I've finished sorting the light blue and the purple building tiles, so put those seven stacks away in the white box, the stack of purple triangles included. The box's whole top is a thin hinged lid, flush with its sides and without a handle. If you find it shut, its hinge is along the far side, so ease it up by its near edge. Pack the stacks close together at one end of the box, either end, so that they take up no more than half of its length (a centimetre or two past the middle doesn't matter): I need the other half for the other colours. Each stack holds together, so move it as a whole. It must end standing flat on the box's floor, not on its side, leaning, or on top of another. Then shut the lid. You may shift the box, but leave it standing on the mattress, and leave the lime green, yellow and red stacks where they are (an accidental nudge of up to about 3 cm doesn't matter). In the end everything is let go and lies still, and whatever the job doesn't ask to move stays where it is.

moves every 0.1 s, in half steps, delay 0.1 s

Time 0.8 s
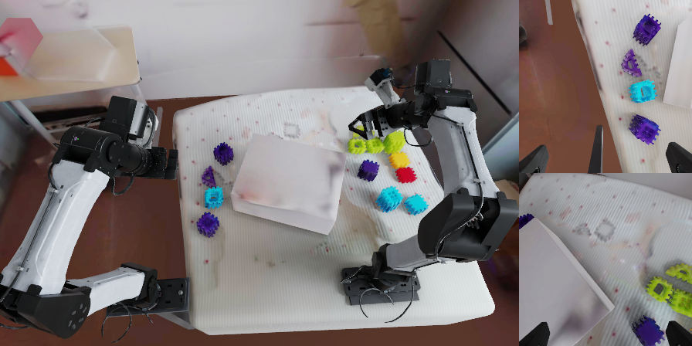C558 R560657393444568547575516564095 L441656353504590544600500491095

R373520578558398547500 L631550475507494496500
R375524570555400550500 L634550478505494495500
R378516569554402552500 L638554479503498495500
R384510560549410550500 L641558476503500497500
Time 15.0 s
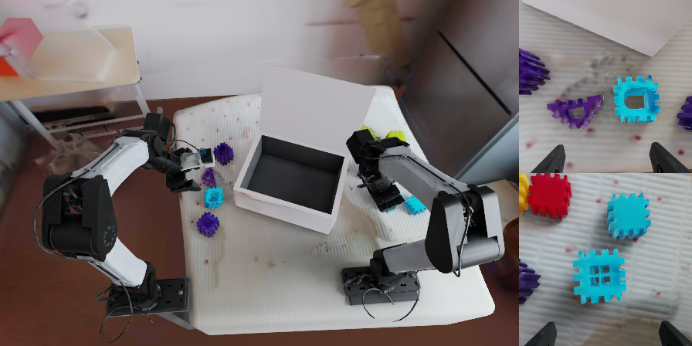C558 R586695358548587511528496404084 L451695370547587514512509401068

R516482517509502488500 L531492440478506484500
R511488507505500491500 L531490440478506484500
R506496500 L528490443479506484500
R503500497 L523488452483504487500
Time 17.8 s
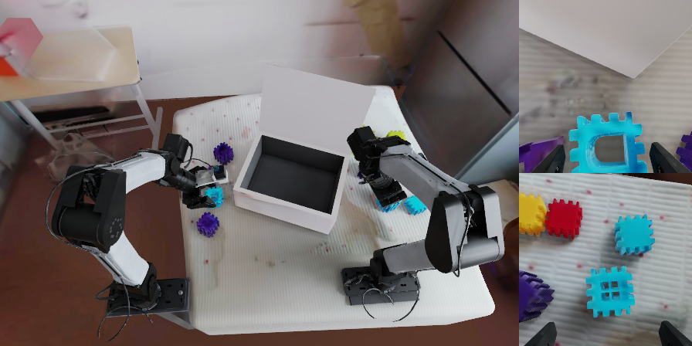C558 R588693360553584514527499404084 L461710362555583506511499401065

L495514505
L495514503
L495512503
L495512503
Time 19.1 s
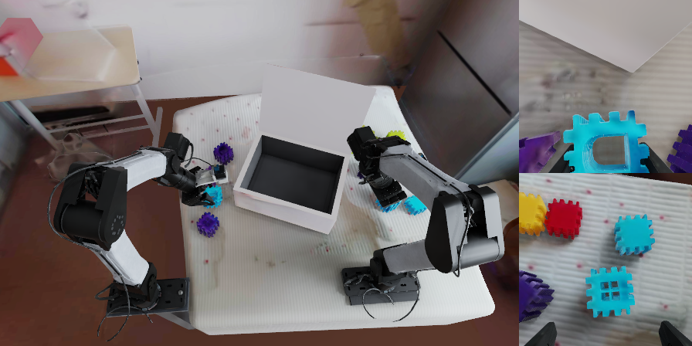C558 R588693360553584514527499404084 L460705363552585502512496401050

L510328480492488500490
L525350492494474500490
L534378503494462498490
L555418519497438497490
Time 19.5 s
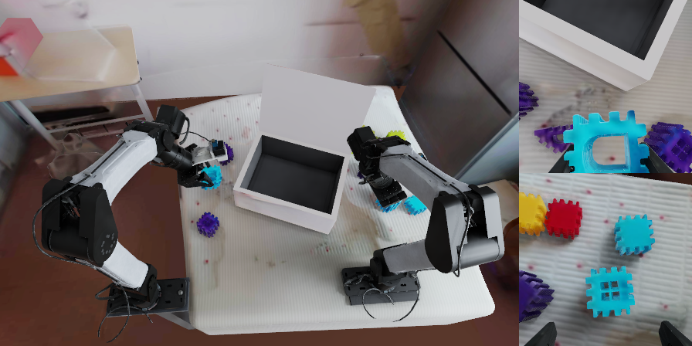C558 R588693360553584514527499404084 L464681365552585509519498402050

L571440542502416494490
L594452559506394491490
L606454574513376489490
L609458573515370490490
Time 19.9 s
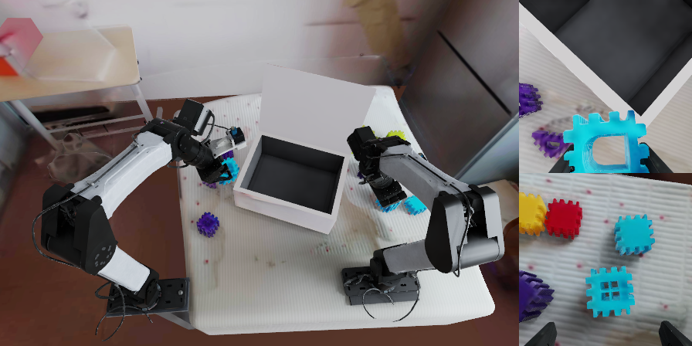C558 R588693360553584514527499404084 L479678367542588524553498415050

L609464571517370490490
L599474562515382492490
L590480551512394495490
L576478539510426494490
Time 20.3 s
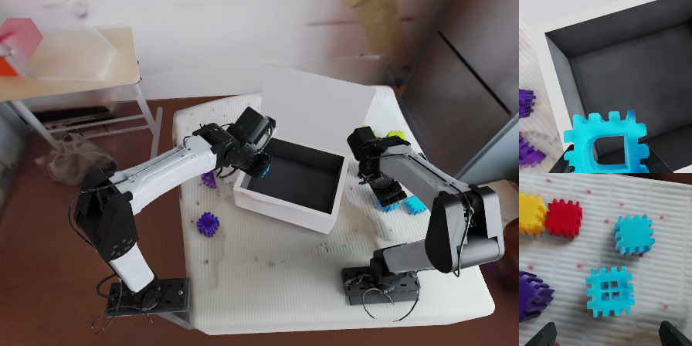C558 R588693360553584514527499404084 L500677373524587544587502450050

L567476526508458494490
L531478515507476496490
L508478510507486498490
L494480509506488500490
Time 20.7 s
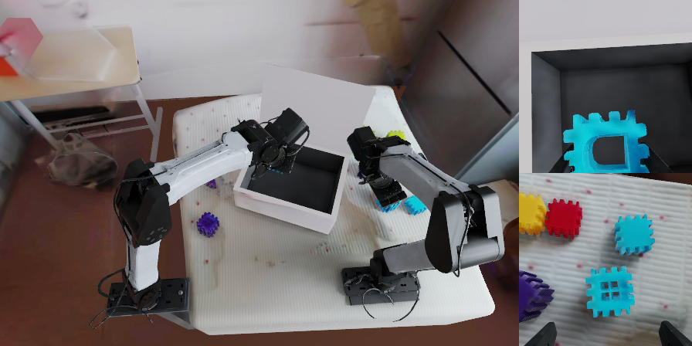C558 R588693360553584514527499404084 L510677375518586548593501463050

L494482509506492500490
L497480510507492498490
L497482510507494498490
L500484508505496497490
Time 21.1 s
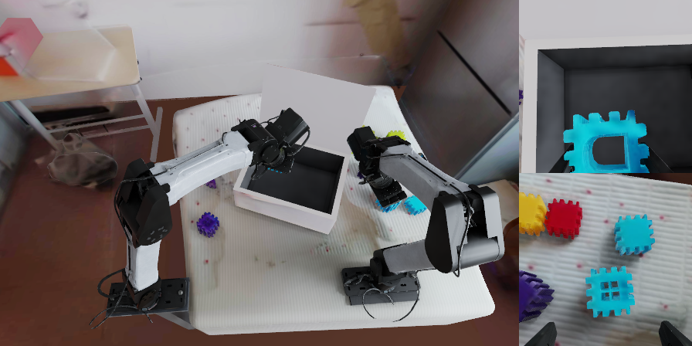C558 R588693360553584514527499404084 L509676376516586549594502466050

L500488506
L501490504
L499494502
hold
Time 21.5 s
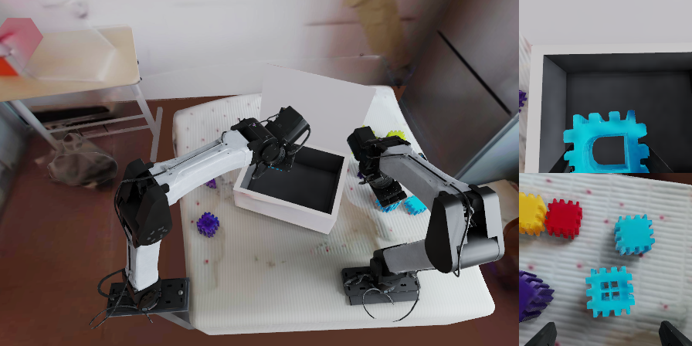C558 R588693360553584514527499404084 L509675377516585550594502467049

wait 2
L502510515503500497490
L507520529503502495490
L512550557505504495490
L510582579505506497490
L503610580500504500490
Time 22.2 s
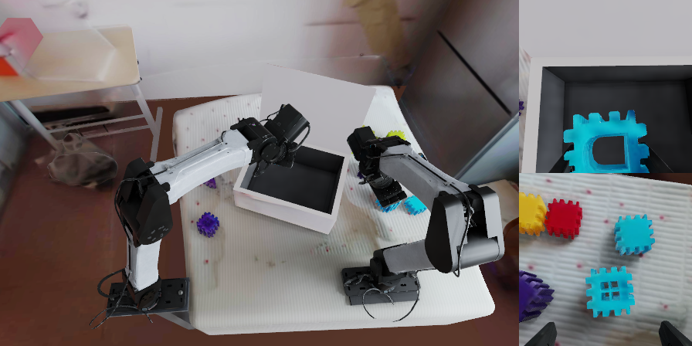C558 R588693360553584514527499404084 L510677383519582554595500467049

L503620567
L506606539499504498490
L510594523501504496490
L509586511501504496490
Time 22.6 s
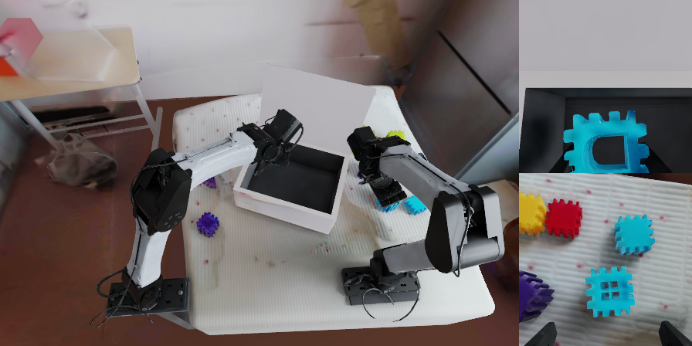C558 R588693360553584514527499404084 L509693391516583553595502469049

L508584508499506496490
L504576507496506499490
L500568506496506501490
L498560506496504501490
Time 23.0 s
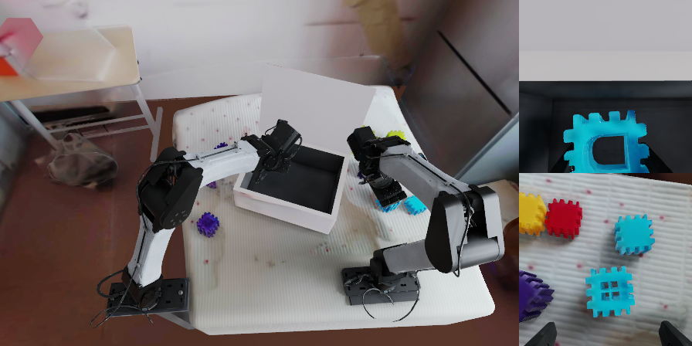C558 R588693360553584514527499404084 L510703392517583553595501468049

L493558502494504500490
L494550500493504502490
L494542498493504502490
L494532498496504501490
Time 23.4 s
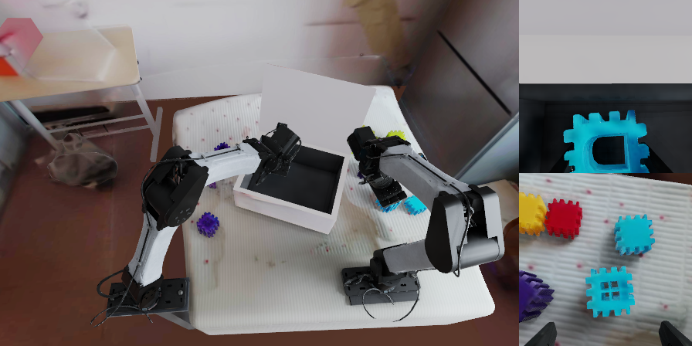C558 R588693360553584514527499404084 L510707392516583553595502469049

L495526497496504501490
L495526497496504501490
L493528496495504503490
L495524497495504503490
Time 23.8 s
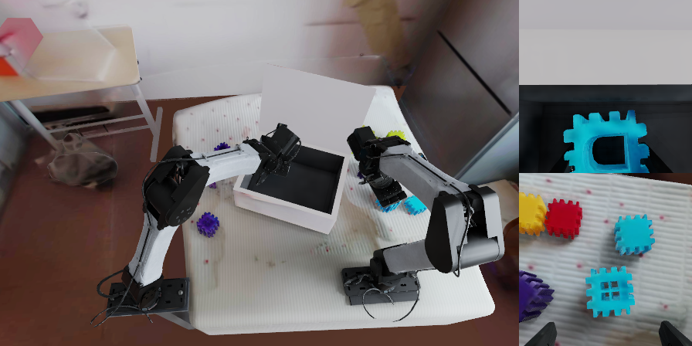C558 R588693360553584514527499404084 L509708392517583553595501468049

L497518497
L499510498
hold
hold
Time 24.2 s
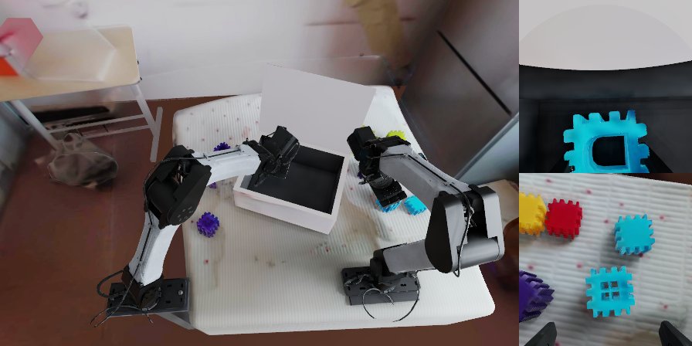C558 R588693360553584514527499404084 L509710392517584551594502467049

hold
hold
R512514509502498501500 L499500498500500500514
R524528519504494501500 L499500498500500500513
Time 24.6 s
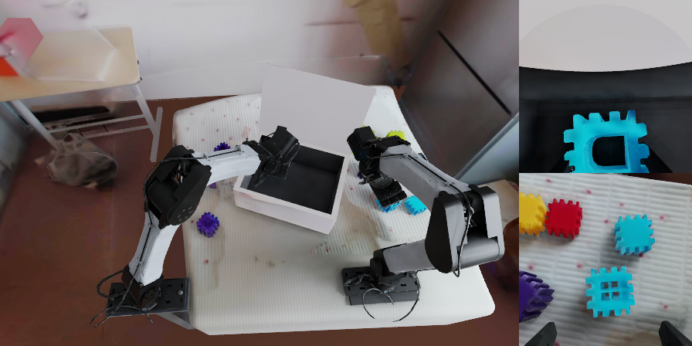C558 R588693360553584514528499404084 L509710392517584551594501467051

R531550523506496502500 L499500498500500500510
R530562529510496503500
R517568527512498503500 L497480495498500501500
R506574524510500503500 L492464490
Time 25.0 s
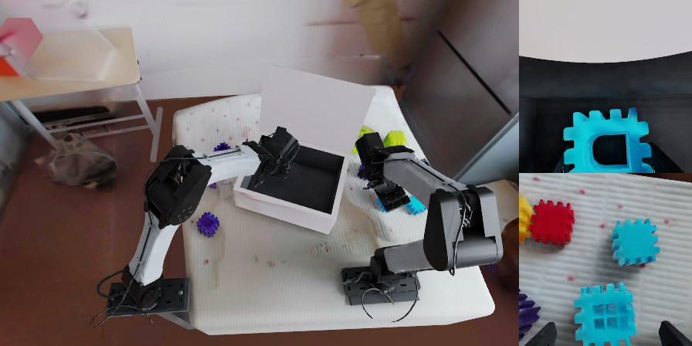C558 R594702360553584514527499404084 L509711392517584551594502467061

R500562515503500503500 L491438487495500503500
R499550504499500502500 L493406488498498501500
R498526506501500502478 L495360480500498500500
R498514506501502502478 L494326469500498500500
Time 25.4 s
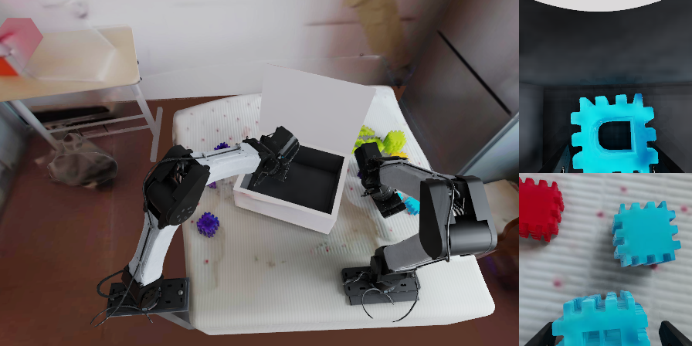C558 R594711359553584513527498404074 L507706390513587547594504466061

R498508508501502502488 L493324465500500500518
R498508506 L489338464500502500518
R498506506501500502474 L472384474495520503510
R498506506501500502474 L456422486491538504500
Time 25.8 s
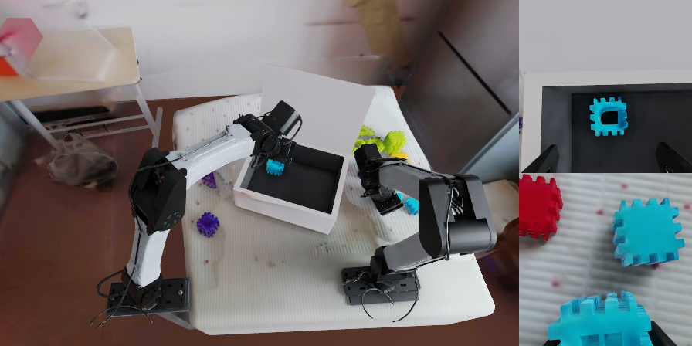C558 R594711360553584514527498404052 L507682389516586549594502465079

R499506504499502502485 L417452502485562508500
R499506502499502502485 L378460521481578509500
R500486494496500501485 L353464524479582509500
R502468486492500500490 L349468515478584511500
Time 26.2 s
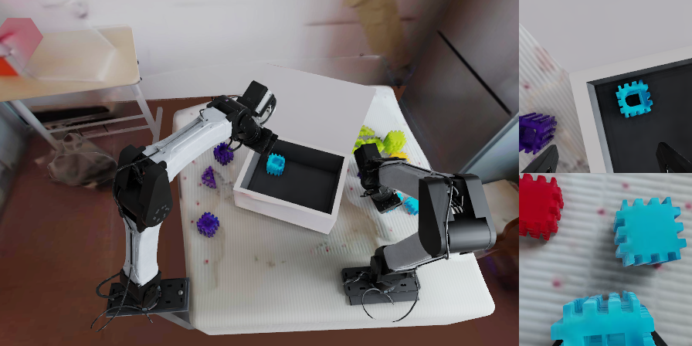C558 R594711360553584513527498404052 L487680395522591534582502442079

R497428481490500499490 L384480514486568507500
R496390478488498499490 L414506518490554506500
R470366488494488498490 L451560522495534503500
R449364490495482497490 L476592527500522500500
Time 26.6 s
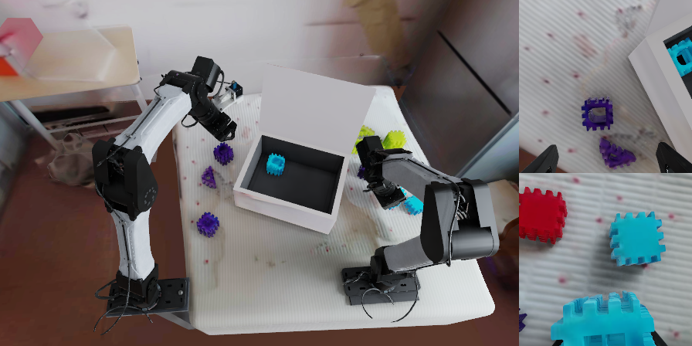C558 R593698361552585512528497404052 L467679402525593525566503425079

R417374492493468496490 L492594508496512499500
R402378494493464496490 L496582499492504498500
R380400507499456496490 L502544501
R365424517501450496490 L506518500
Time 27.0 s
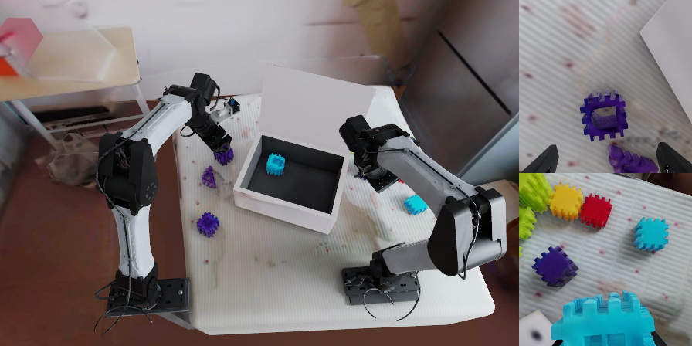C558 R575679365546585526550499413052 L465694401524595520564500423079

R351458524501444496490 L508502502
R345474531503440497490 L506500500
R340480531505438497490 L505502495
R335482536504434499490 L505502495
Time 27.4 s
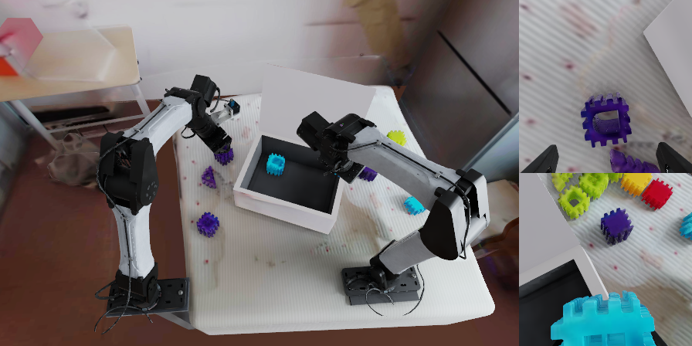C558 R549676369536585538575498434052 L465694402525594521564501423079

R341480536504436499490 L505502495
R348480534504438499490 L503502495
R384482523506454502490 L501502496
R415484516506468502490 L499502496
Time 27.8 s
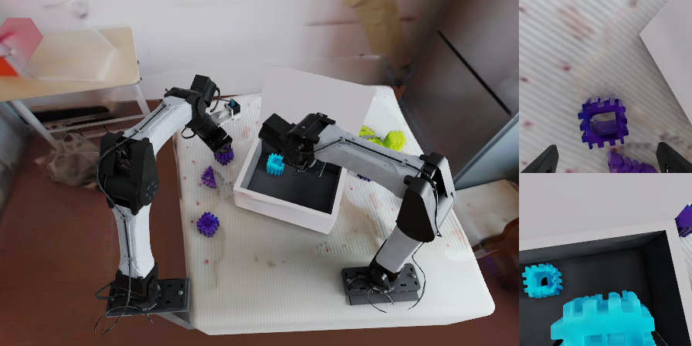C558 R525676374524585548591497460052 L466694402526594521563499423079

R452484508505482503490
R474482505504490501490 L499502498
R483482502504494501490 L499502498
R485484500504496501490
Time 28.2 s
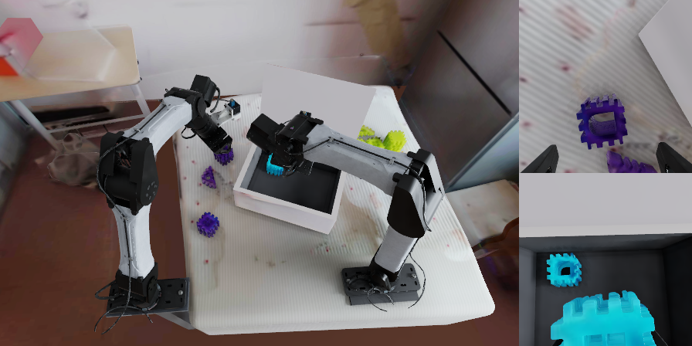C558 R521675375521585549594498465052 L466694402526594520563499423079

R488486499
R490486499
R492486500
R498492501
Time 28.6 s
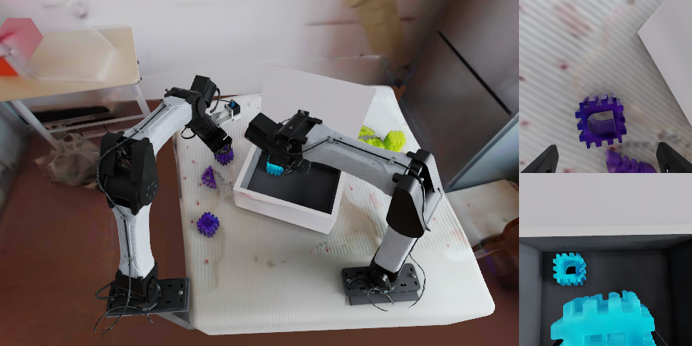C558 R519674375519584550594499466052 L466694401526594520563498423079

hold
hold
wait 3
R502512515504498501490
R503526528505496503490
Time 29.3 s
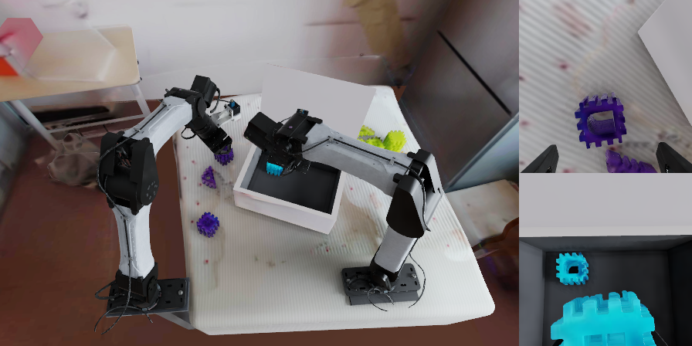C558 R519674375519584551594499467052 L466694401526594520563498423079

R511558553507494506490
R518578573508492508490
R521586570508496510490
R512582557507498512490
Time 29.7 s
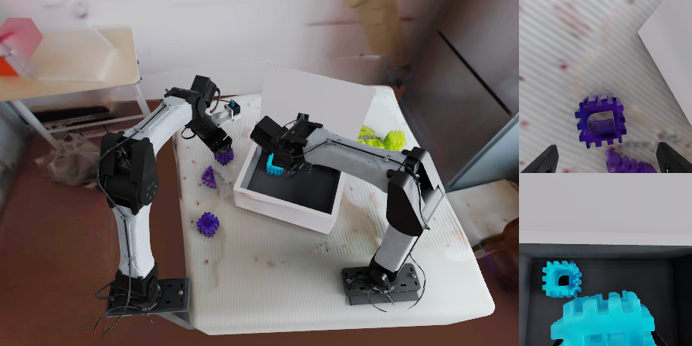C558 R525686381520583552595496468052 L466694401526594520563498423079

R494580536505498512490
R490584522503500511490
R488580513501500511490
R491576510501502511490
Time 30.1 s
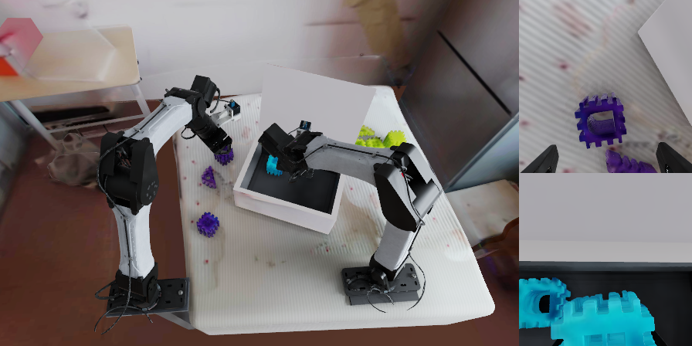C558 R526698384520583552595497469052 L466694401526594520563498423079

R491564510501502511490
R491556510500502508490
R486540513498502508490
R481528516497502505490
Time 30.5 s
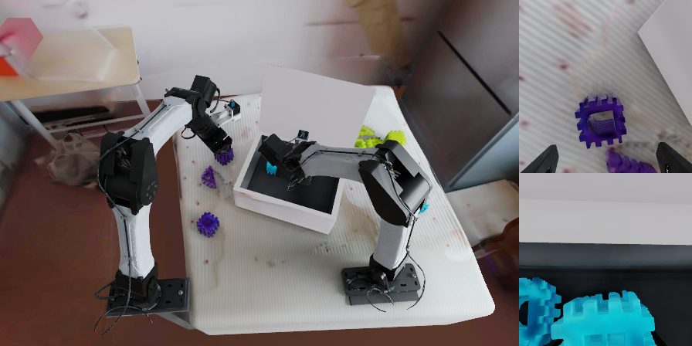C558 R525707385520583552595496469052 L466694401526594520563499423079

R471516517497502505490
R456504523498504508490
R448498523498504508490
R448500517498504506490
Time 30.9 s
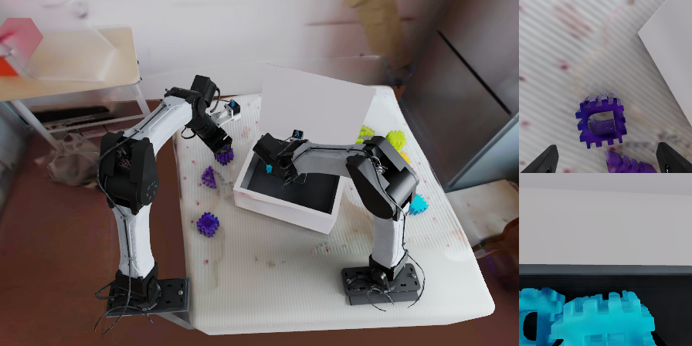C558 R521708389521583551595496468052 L466694401526594520563499423079

R450506509498502506490
R457508507498502506490
R476506506498504506490
R486504505498504506490
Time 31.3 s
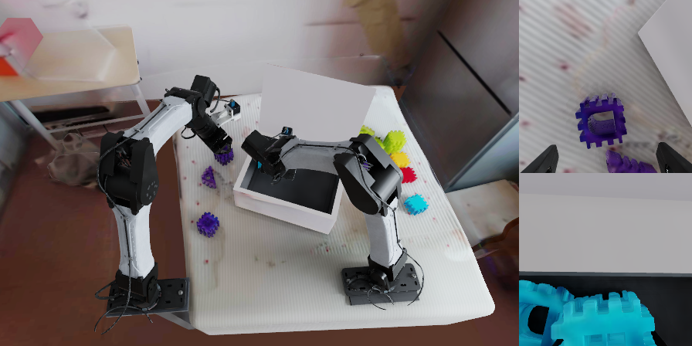C558 R514709391520583551595496469052 L466694401526594520563499423079

R494504500498504506490
R494504498498504506490
R494504500500504506490
R494504500498504506490
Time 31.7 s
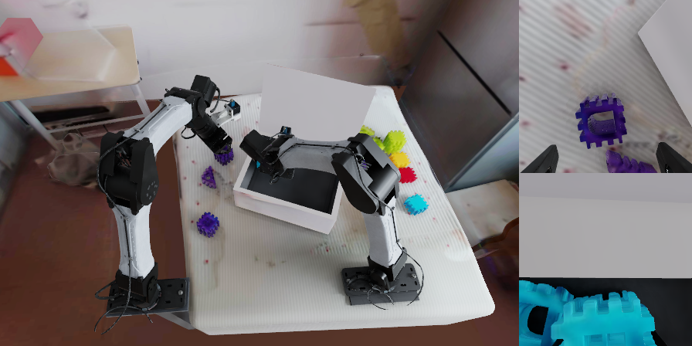C558 R514709391520583551595496469052 L466694401526594520563499423079

R494504500498502506490
R494502500
R496502499
hold
